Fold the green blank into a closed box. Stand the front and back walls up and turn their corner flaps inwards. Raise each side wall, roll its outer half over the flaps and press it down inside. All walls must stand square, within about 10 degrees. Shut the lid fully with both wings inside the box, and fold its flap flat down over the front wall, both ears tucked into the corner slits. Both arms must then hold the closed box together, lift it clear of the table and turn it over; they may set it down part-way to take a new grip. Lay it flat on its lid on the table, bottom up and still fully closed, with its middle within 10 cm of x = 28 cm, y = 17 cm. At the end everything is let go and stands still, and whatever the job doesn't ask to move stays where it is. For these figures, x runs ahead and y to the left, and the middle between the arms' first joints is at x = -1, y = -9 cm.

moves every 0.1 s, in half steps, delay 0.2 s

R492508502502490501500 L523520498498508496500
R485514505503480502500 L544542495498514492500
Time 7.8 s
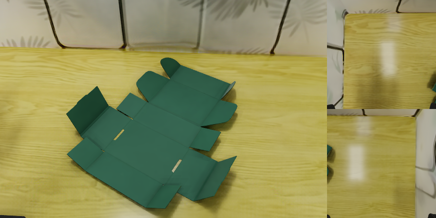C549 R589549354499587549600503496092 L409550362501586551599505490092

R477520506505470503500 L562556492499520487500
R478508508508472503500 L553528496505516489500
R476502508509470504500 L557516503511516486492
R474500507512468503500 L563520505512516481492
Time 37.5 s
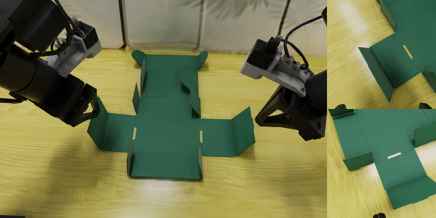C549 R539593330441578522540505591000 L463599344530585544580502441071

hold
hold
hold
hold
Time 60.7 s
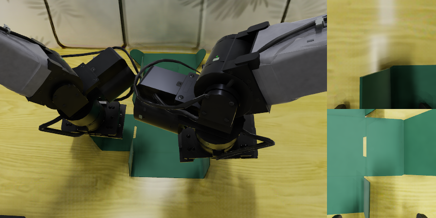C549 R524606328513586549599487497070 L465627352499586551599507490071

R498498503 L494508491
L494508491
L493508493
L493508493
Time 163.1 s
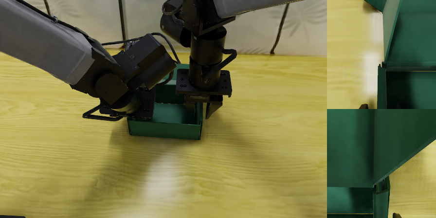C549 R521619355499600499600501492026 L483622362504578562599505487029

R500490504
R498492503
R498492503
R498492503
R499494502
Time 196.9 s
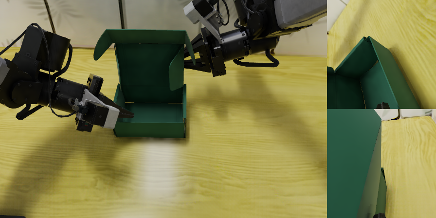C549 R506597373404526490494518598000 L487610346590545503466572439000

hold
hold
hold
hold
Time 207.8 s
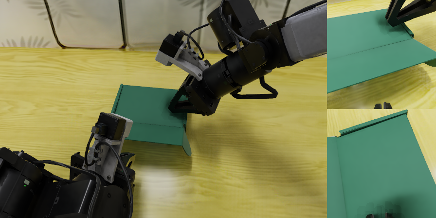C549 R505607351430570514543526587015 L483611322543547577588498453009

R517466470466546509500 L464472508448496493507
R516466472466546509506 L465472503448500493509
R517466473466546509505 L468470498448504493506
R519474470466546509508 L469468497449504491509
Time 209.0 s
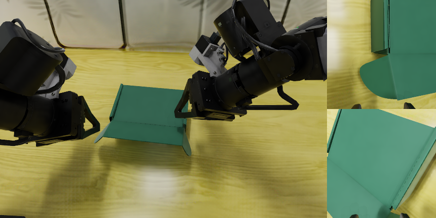C549 R512604342441577525580554524042 L465606333542581540591460486046

R522488466471540508506 L523476508472518477500
R519490470475534505500 L527476503478518479500
R516490475482524505500 L526468500487518480500
R515490476485520505506 L526466505491514480500
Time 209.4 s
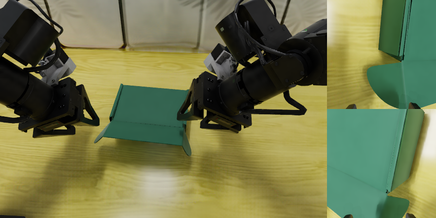C549 R515605339445579526582557500051 L464609335545586523589455495052

R514488478488518504506 L521470509493512481500
R513488475487518506500 L519474512490510482500
R515488474487518506500 L516474515489510484500
R513488475488516504500 L517470514492510483500
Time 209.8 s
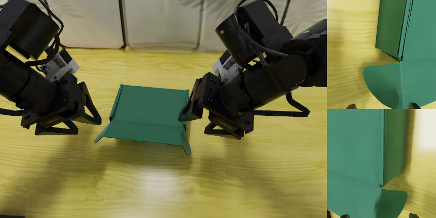C549 R516605337448581526581557487056 L464610336548586517587452498052

R511488479491510503500 L519468507496510483500
R509488482495506504500 L519466503500510486500
R509486487 L519468500501510487500
R506484487 L517468504503508488500
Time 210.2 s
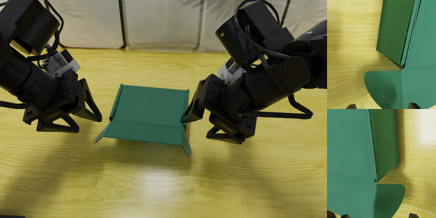C549 R517606336450583525580556478056 L464610337550586512586450500052

R506484487 L515468503503508488500
R505488489 L515468503503508488500
R504496491 L512472503504508491500
R503502492 L509482501502506494500
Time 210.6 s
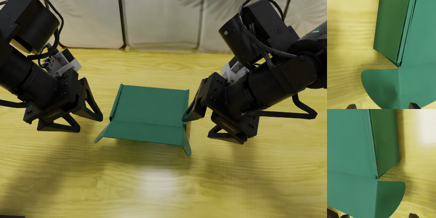C549 R518603335448581527579557478056 L466608338553584512585447498052

R500502496 L504490498
L501496498
hold
hold
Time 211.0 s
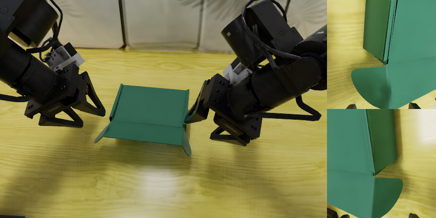C549 R519604334449582526579556478056 L467607338555583510584445496052

hold
hold
hold
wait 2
R492516502494500501500 L504518500496500500500
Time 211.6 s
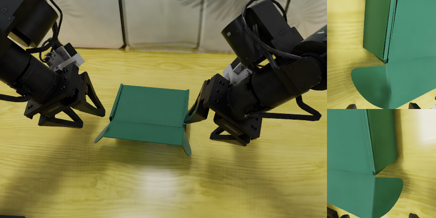C549 R519604334449582526579557478056 L467607338555583510584445496052

R488528504490500501500 L509532501492500502500
R485538505487500501500 L512544500487500501500
R484538506489502502500 L513544501488500500500
R480528509493502503500 L517534499494500498500
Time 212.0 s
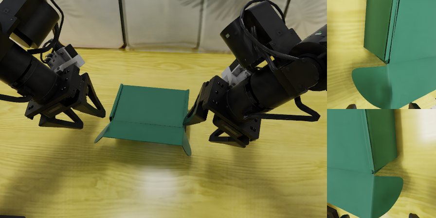C549 R518607333449583521580555476056 L467610338554584507584446498052

R476516511 L518526497
R472512513 L518526495
R478508512 L513528491
R476508511 L512530489494498501500
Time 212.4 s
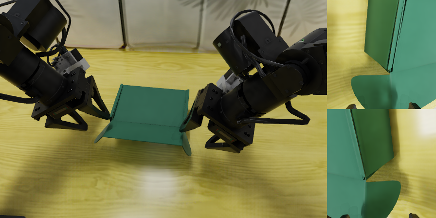C549 R516610334449583520579555474056 L469610339555583507584445497052

R474506512 L510532488494498501500
R471508512 L511536486493498503500
R472508513 L509536487493498503500
R478502516 L505534489493498503500
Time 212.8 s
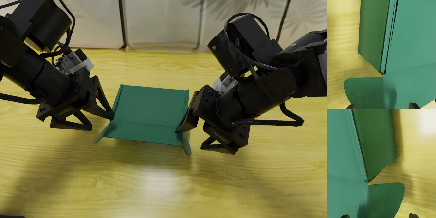C549 R514611333448583519579555474056 L471611338556583507583444497052

R482498517 L501530491495498504500
R484496518 L499530490495498504500
R485498516 L499530490495498504500
R486498517 L499530490495498504500
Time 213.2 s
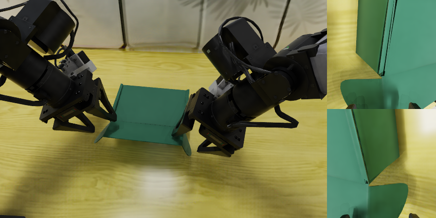C549 R513612333448583518579555473056 L471612338556583507583444498052

R486498517 L498524492
R487496516 L498512499
R490492512 L499504502
R494492510 L498502503
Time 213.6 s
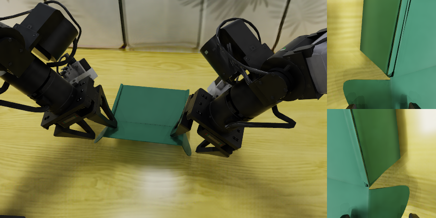C549 R512613333448583518579555473056 L471614337555583505584445500052

R498496506 L497504501
R502500504 L497504501
hold
hold
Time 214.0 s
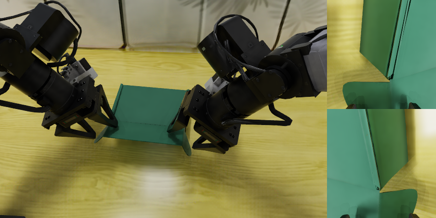C549 R511612335447583520578556474056 L471615337555584506584445500052

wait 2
R498502499496500500500 L505500496496500500500
R497504501492500502500 L509500497492500502500
R496506500487500501500 L515500495489500502500
R496508495484500502500 L520494499487500501500
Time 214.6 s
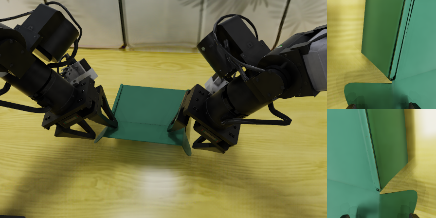C549 R511612335448583520579556474056 L471616337554584504584446500052

R495508492492500502500 L521488501497500498500
R498508489497500501500 L519484503506500494500
R496510488504500500500 L518488502512500493500
R497512491510500499500 L514492504516498494500
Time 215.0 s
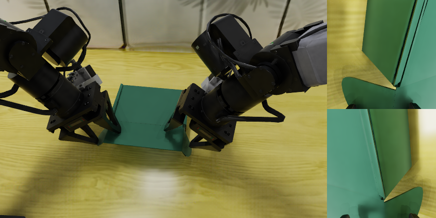C549 R510612336448583519578556472056 L474618335552585501585448502052

R499516490516500498500 L510492506523498494500
R505520492521500497500 L511488512531498492500
R508518495527502496500 L512486515534498491500
R504510500531502496500 L513484520537496491500
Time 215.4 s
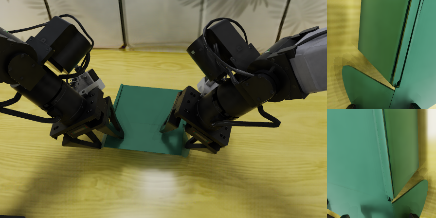C549 R508615335449582524580556478056 L474620334553585507585447496052

R504498505524502499500 L512482522530496491500
R505492508518504502500 L511478524522496492500
R508492505509504504500 L511476524514496493500
R510496499506502502500 L510478518512498493500
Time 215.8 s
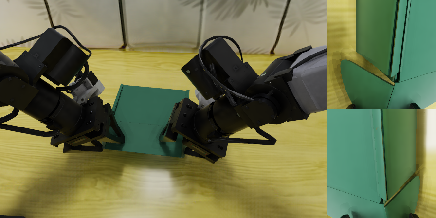C549 R507616335450581532581556483056 L475620334553583515585447491052

R510498495 L510478514509498494500
R512498493 L509478513509498494500
R509498494 L508480510507498493500
R505500496 L506484509506500494500
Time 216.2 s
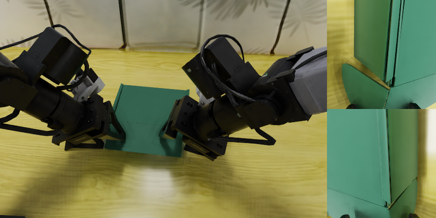C549 R508615335450580534580557483056 L475620335554582517584446491052

L504492505
hold
hold
hold
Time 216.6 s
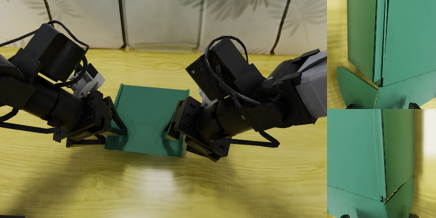C549 R509615335450580534580558484056 L476618336556580520583445490052

hold
R498500499
L502500501
R497500501
L503500499
R496500502
R496500502 L504500498
R494500501 L506500499
R493500503 L507500497
R493500503 L506500499
R495500504 L506500499
R495500504 L506500499
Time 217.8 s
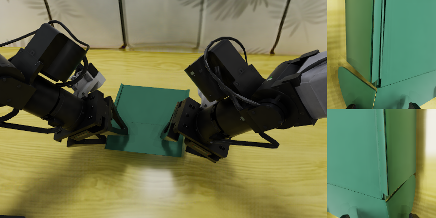C549 R508615335450579534580558484056 L476618336556580520583445489052

R495500504 L506500499
R495500504 L506500499
R495500504
R495500504
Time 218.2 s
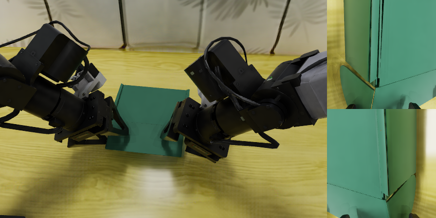C549 R508615335450579534580558484056 L477618336556580520583445489052

R495500504
R495498504
R495496504
R496496502
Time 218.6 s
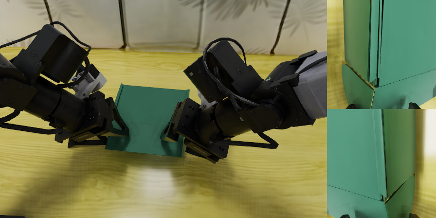C549 R508615335450580534580557484056 L477618336556580519583445490052

hold
hold
hold
hold
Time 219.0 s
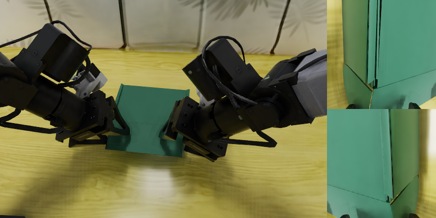C549 R507615335450579534580558484056 L477618336556580520583445489052

hold
R500500500
R497500501
L501498498
hold
R498498499
hold
L501500498
hold
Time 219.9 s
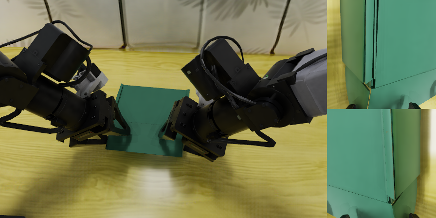C549 R507615335450579534580558484056 L477617336556580520583445489052

hold
hold
hold
hold
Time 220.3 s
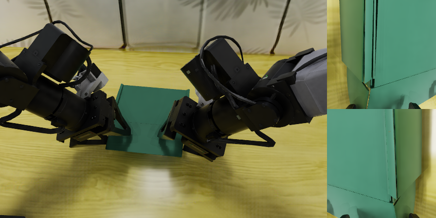C549 R507615335450580534580557484056 L478617336556580519583445489052

R500502500 L500502500
R502506501 L499504502
R502508501 L499506502
R502510501 L499510502
R502512501 L501510503
R501512503 L500512504
R502512504 L498512503
R503512502 L498512503
R503512502 L496514502
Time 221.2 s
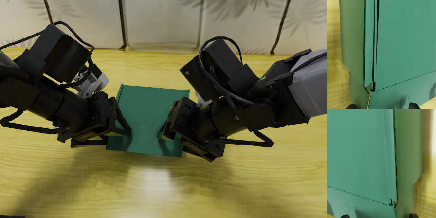C549 R507616335450580534580557484056 L478618336556580519583445489052

R505514503 L496514502
R506516502 L494516501
R506518502 L494518501
R507518500 L493520500
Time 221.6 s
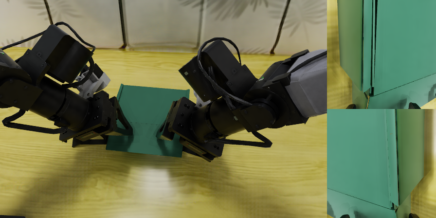C549 R506616336450579534580558484056 L479618337557580520582444489052

R507520500 L491520499
R508518498 L492518497
R509518497 L491518496
R512516496 L489518495
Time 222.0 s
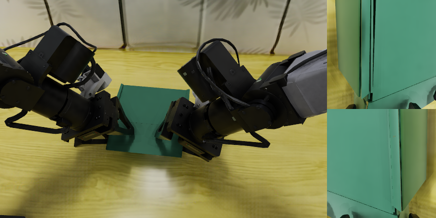C549 R506616336449579535580558484056 L479619338557580520582444489052

R512516496 L489518495
R512516496 L490518494
R512516493 L488518492
R510514495 L490516494
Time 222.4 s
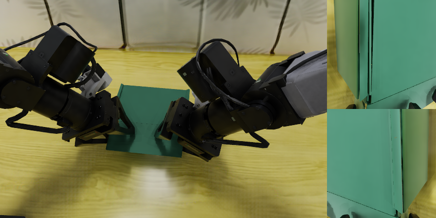C549 R506617336449579535580558484056 L479620337557580520582444489052

R507508497 L493508496
R503504499 L497502501
hold
hold
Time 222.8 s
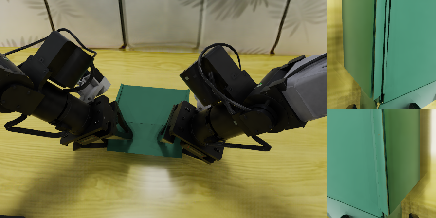C549 R507618336450579535580558484056 L478621337556580520583445490052

hold
hold
hold
R500496496 L499496497
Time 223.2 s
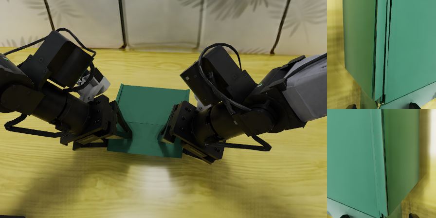C549 R507618336450579535580558484056 L478621337556580520583445489052

R502490494 L498490496
R503486492 L497484493
R502480489 L495480492
R503474488 L495476490
R500468488 L495474490
R500468493 L495478490
R496472495 L498482492
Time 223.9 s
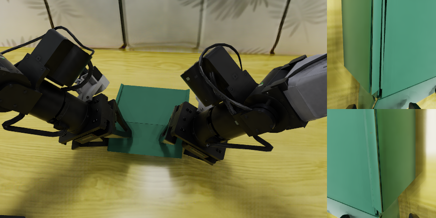C549 R508618335451580534581556484056 L478619336557580520582444489052

R495474497 L499484494
R492474497 L500484496
R491474499 L502482497
R491472499503500507500 L502482497
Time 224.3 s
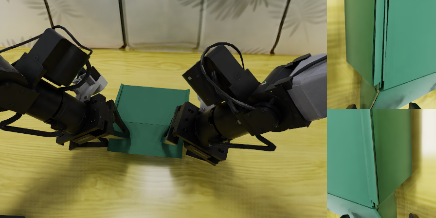C549 R509618335451581533581556483056 L477619336556581520583445489052

R491474499503500507500 L503484499
R490480501 L505486503
R493490500 L505492503
R494496501 L503496502
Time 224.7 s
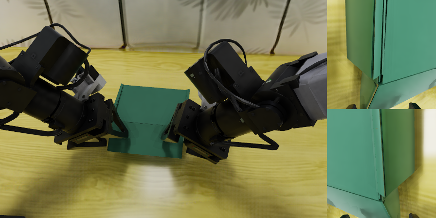C549 R508615334450579534580558484056 L477618335556581519583445489052

hold
hold
hold
R499508502 L502506504
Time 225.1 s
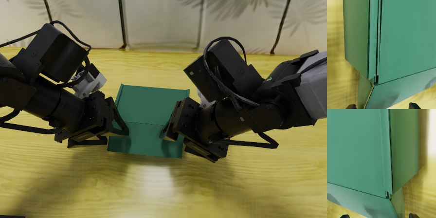C549 R508615335449579535580558484056 L477618336556581519583445489052

R500514504 L503512507
R500516507 L503514507
R500520507 L502520508
R501526510 L502522511
R503528509 L502522511
R505528508 L503520507
R506526506 L503520507
R508526505 L501520506
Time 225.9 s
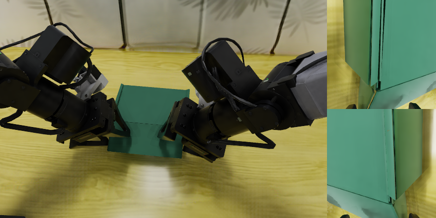C549 R507615335449578535579559484056 L477619336556581519583445489052

R508528505 L500522504
R511530505 L498522503
R510530506 L497522505
R513530506 L495522504
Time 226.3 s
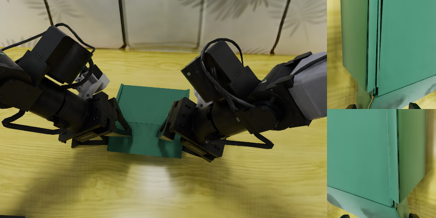C549 R506616336448578535579559485056 L478619337556580520583445489052

R514528504 L495522504
R514528504 L494520501
R513528501 L496520500
R513528501 L496520500
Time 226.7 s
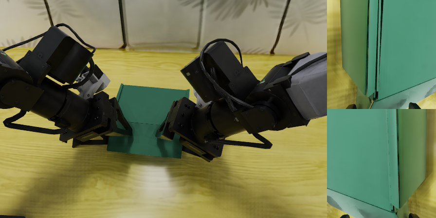C549 R506616336448578535579560484056 L478619337556580520583445489052

R512524500 L496520500
R507514500 L494520498
R503504502 L495514497
R502502501 L499506497
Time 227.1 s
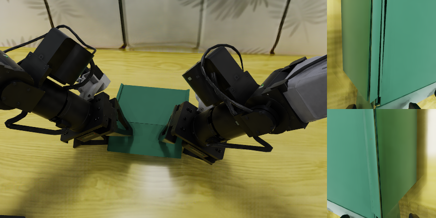C549 R507619336449579535580558484056 L478621338556581520583445490052

hold
hold
L500502496
L500502496
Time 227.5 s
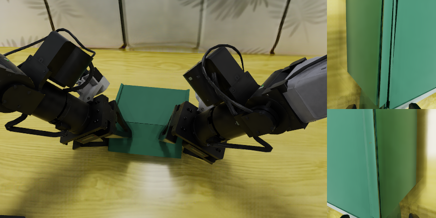C549 R507619337449579535580558485056 L478622338556580521583445489052

hold
hold
hold
hold
